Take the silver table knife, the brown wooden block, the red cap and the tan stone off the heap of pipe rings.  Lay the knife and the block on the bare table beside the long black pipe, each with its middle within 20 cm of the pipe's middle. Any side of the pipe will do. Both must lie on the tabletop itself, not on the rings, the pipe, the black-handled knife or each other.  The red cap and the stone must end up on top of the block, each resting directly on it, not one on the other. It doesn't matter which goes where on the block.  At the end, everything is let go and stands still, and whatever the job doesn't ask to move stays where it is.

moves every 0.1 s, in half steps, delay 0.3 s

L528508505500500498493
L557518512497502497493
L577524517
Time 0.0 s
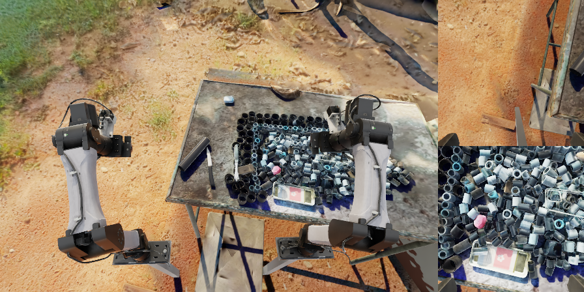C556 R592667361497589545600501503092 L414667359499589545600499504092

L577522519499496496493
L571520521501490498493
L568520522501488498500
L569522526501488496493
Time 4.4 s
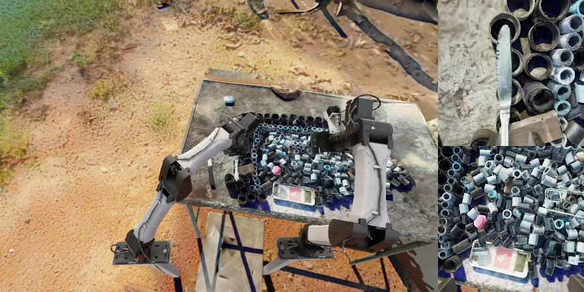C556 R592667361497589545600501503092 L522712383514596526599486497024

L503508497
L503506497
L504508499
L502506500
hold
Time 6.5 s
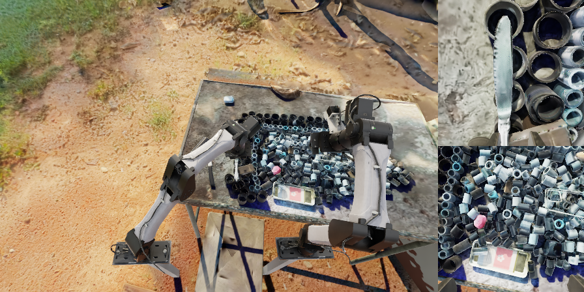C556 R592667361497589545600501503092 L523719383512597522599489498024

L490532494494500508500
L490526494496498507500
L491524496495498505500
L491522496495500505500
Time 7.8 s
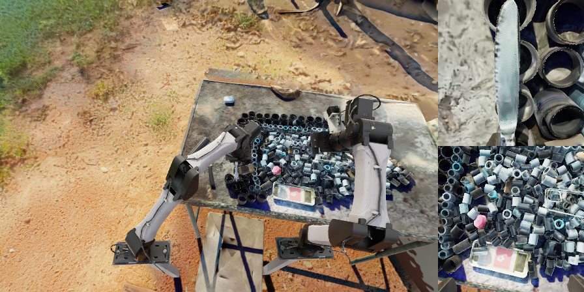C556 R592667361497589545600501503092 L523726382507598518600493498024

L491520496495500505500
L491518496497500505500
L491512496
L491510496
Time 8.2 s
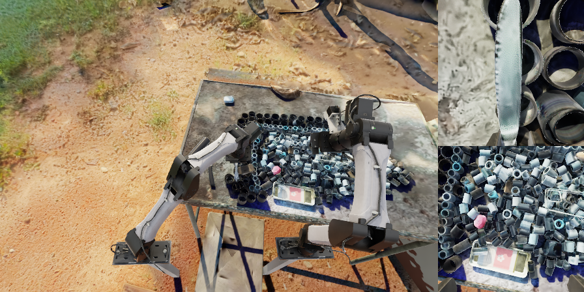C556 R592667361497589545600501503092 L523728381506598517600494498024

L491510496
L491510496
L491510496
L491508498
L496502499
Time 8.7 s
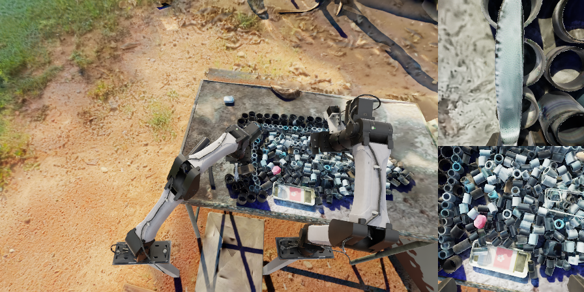C556 R592667361497589545600501503092 L522729381506598517600494498024

L499496502
L499494504
L499494504
L501494504
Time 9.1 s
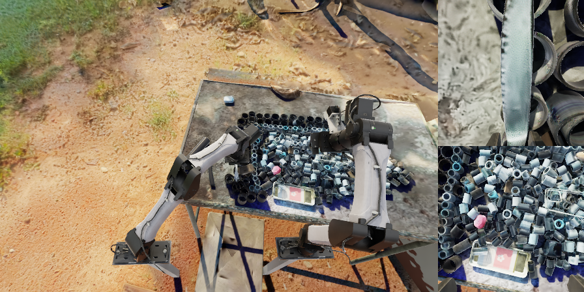C556 R592667361497589545600501503092 L521731380504599515600496498024

L500494502
L500494502
L500496502
L500496502
L500496502
L499496502500500500495
L499496502500500500495
L500496502500500500494
L502496501502500500494
L502494501502500500494
L502496501502500500494
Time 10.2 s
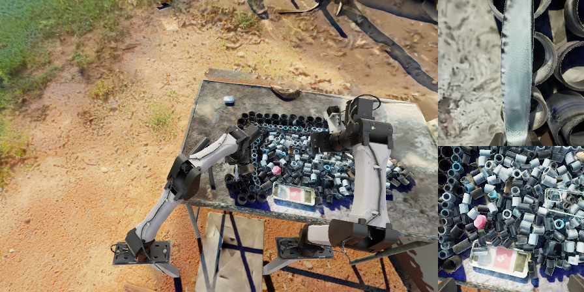C556 R592667361497589545600501503092 L521731380504599515600496498019

L501496504502500500495
L501496504502500500495
L503452503507500494507
L505408503511500487500
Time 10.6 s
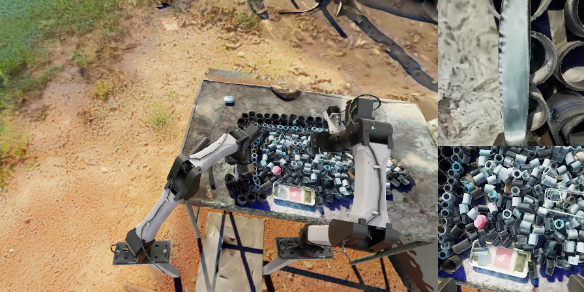C556 R592667361497589545600501503092 L521731380504599515600496498016

L501384498513500486500
L496364491513500486500
L495388489510500489500
L493426489505500495500
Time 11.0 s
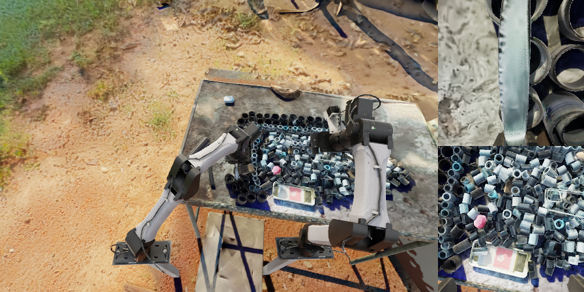C556 R592667361497589545600501503092 L522728381505598517600495498016

L491466488
L490484486
L493488487
L496488491
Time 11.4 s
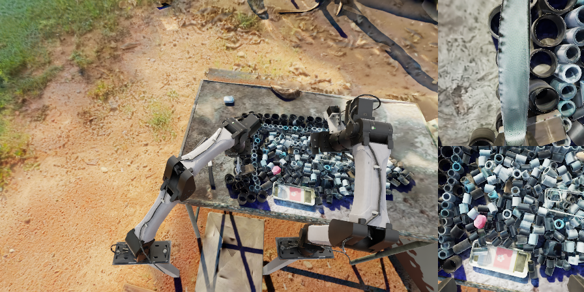C556 R592667361497589545600501503092 L523714382511597523599489498016

L496488493
L499486494
L499486496
L500488498
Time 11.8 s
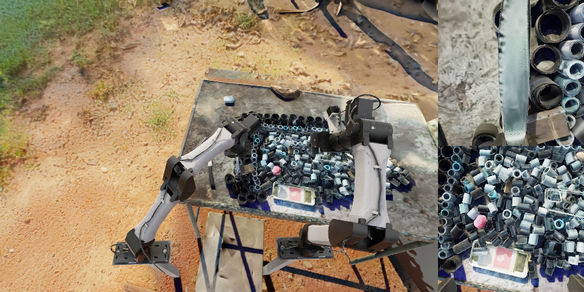C556 R592667361497589545600501503092 L522714381510597522600490498016

L500488500
L500494500
hold
L500504500
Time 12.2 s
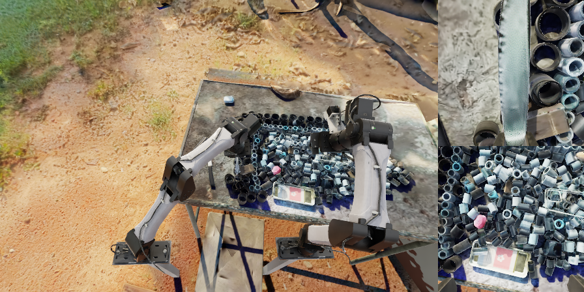C556 R592667361497589545600501503092 L521713380510597522599490498016

L500504500
L500504500
L500504500
L500504500
L500504500
L500504500
L500504500
L475496517502498501500
L452488531507496504500
L445484535510496506500
L434482556514496505500
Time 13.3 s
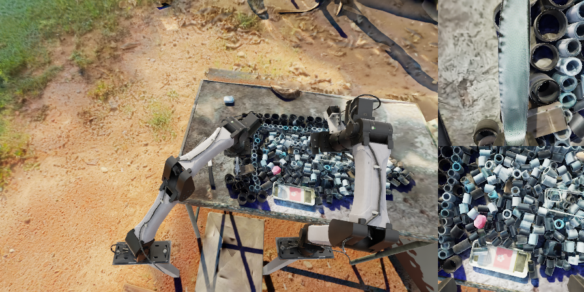C556 R592667361497589545600501503092 L521712380510597522599490498016

L433488569516498504500
L435500568514500505500
L444528564512500505500
L457550559511502503500
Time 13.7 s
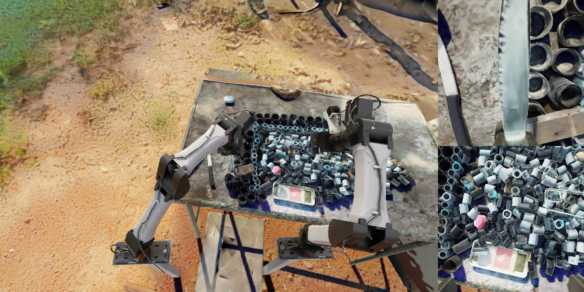C556 R592667361497589545600501503092 L513711383506597523600494501016

L470554553511502503500
L490562550512504499500
L504560547514504497500
L508564539512502497500
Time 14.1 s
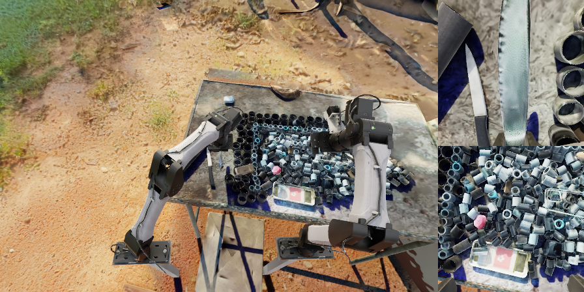C556 R592667361497589545600501503092 L502717389501597523600498503016

L509558535510502498500
L509552535510502498500
L506556531506502500500
L503558526
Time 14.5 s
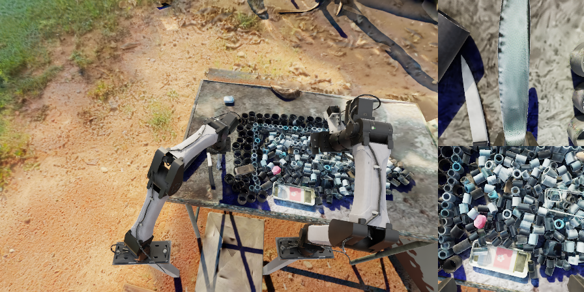C556 R592667361497589545600501503092 L502725392502597525600497502016

L500560523
L497566519
L494572516498500507500
L494576516498500507500
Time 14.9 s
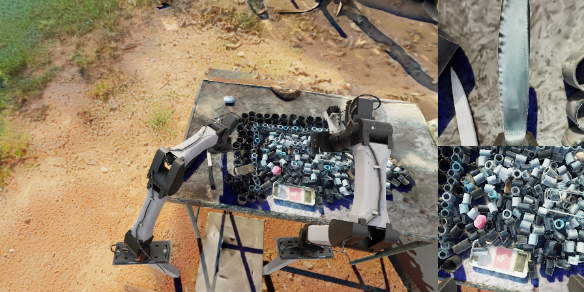C556 R592667361497589545600501503092 L504726395505596529600495501016

L494576516498500507500
L493572514498500507500
L493566514498500507500
L493560512498500507500
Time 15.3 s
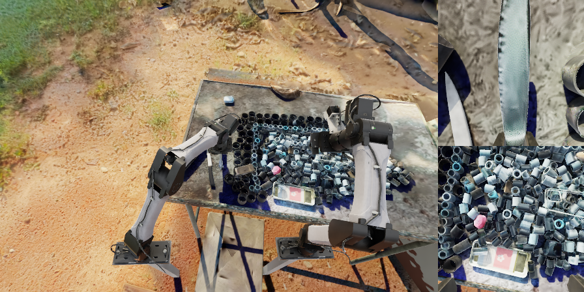C556 R592667361497589545600501503092 L504728395505595530600494501016

L493558512498500507500
L490556511498500507500
L492558510498500507500
L490558511498500507500
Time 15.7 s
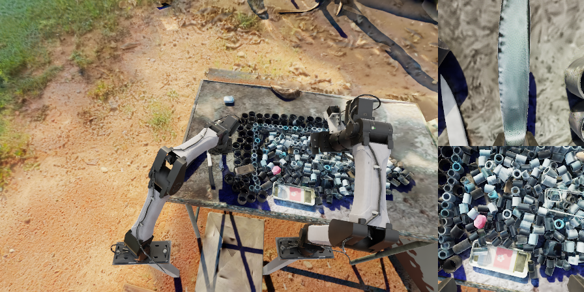C556 R592667361497589545600501503092 L504730396505595530600494501016

L492550508498500507500
L491532506
L495508505
L499494504
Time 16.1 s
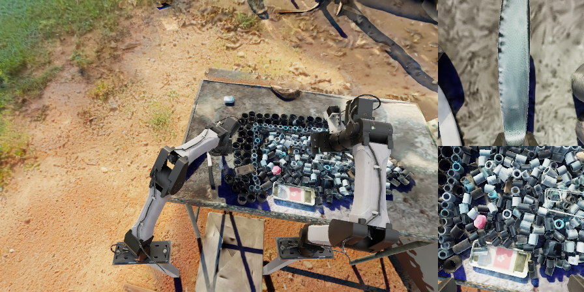C556 R592667361497589545600501503092 L504734396504595529600496501016

L500496502
hold
hold
hold
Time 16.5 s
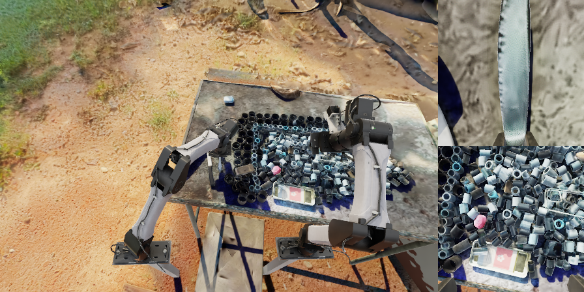C556 R592667361497589545600501503092 L503737397502596529600498501016

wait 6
L500498498498500499515
L500498498498500499515
L500496498498500499510
hold
hold
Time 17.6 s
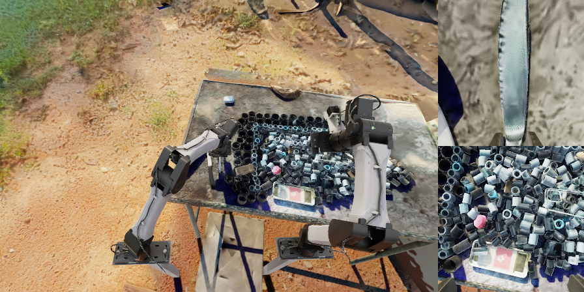C556 R592667361497589545600501503092 L503737397502596529600498501025

hold
L502496500
L502496500
L502496500
L502496501
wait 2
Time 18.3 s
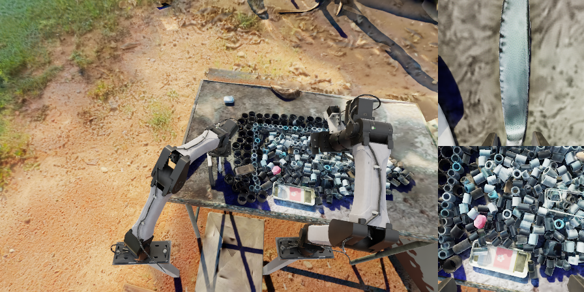C556 R592667361497589545600501503092 L503737397502596529600497501030

hold
L500504498
L500504498
hold
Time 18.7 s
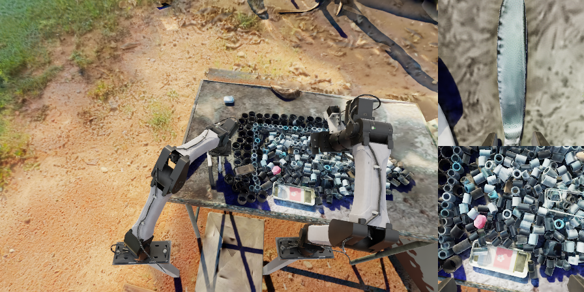C556 R592667361497589545600501503092 L503737397503596529600497501030

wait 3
R510510514500510500500 L500472498502504500500
R520522530498520500500 L499444496504508499500
R526530539498526500500 L499422496506510499500
R537542555498536500493 L502396491506520499500
R543546563500542500493 L503374487504528499500
R550546572502548500492 L509376479506538499500
R552546575502550500500 L513392472504546501500
R554544575504552499494 L519416460505552503506
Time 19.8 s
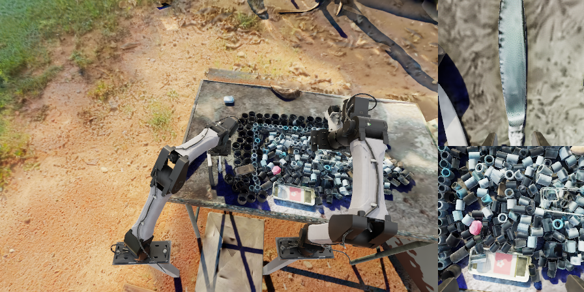C556 R594672366501590543600502492088 L503733396502596527600499495030

R556546572504554499500 L530430457505556503506
R555544570504554499495 L541434452504558501507
R557546570502554500500 L551432448506560499500
R558542572503554497494 L558430446506562499505
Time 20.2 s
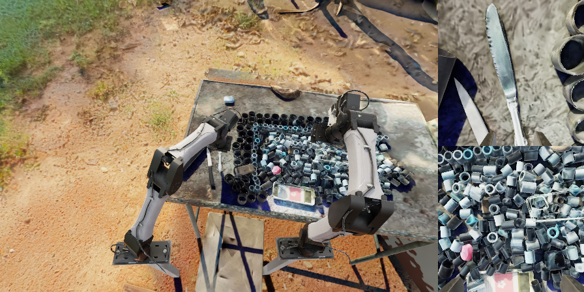C556 R600679376510591540596502471079 L504721394506596527597500476034

R558534574505554497500 L561426447507560496500
R558526574509554496494 L559426450509560496514
R560526573507556496500 L553434449507560496513
R560530571505556495486 L551438450508560498507
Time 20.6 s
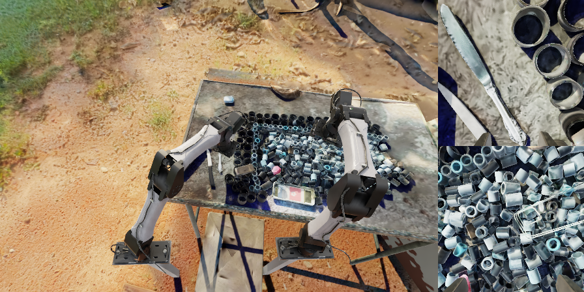C556 R607689385518593533587501450073 L510718387511597523587503450040

R559536569505556495488 L551436450507560496500
R557540562503554495493 L552444452507560496500
R558540557501554496500 L549458450506560499500
R545524538501542496500 L534472462504544499500
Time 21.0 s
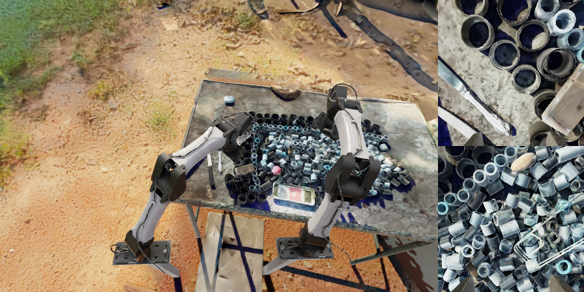C556 R614695397525592529572502431060 L518713381516596521570504428053

R539526525497538497500 L529488470500540500500
R535526516493536498500 L526502475499536502500
R536528520493536498500 L531508476499536502500
R529528507491528498500 L524516479497528503500
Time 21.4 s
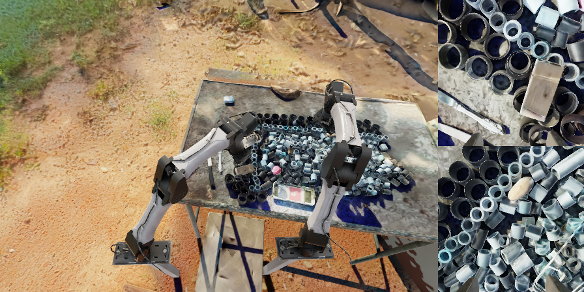C556 R620701408531592525556504417056 L524708376522596519550506413053

R522526490489522497500 L519532479493522506500
R517518485489516497500 L516536483493518506500
R516514490491514496500 L515536488493514504500
R517516494491514496500 L517532487495512503500
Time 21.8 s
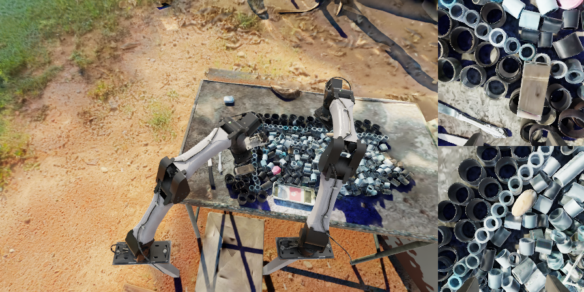C556 R624704414534591523545505411056 L526707375523596517537507408053

R516520492489512497500 L517528487494512501500
R516520490489512497500 L518524489494512501500
R515520488489512497500 L518526489494512501500
R515518488489512497500 L516526490494510501500
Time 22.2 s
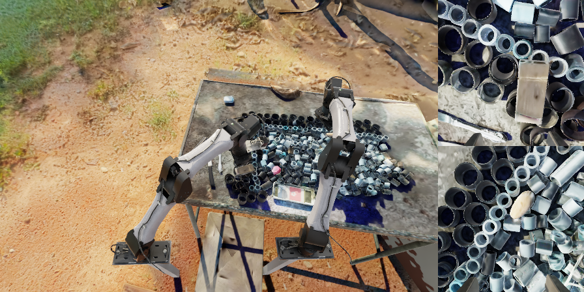C556 R624704415535591521541505409056 L526711374521597514533506406053

R515516486489510497500 L511522487494508501500
R512516484489508497500 L511516487496506501500
R511514481489506497500 L511512487496506501500
R512514482489506497500 L511512487496506501500
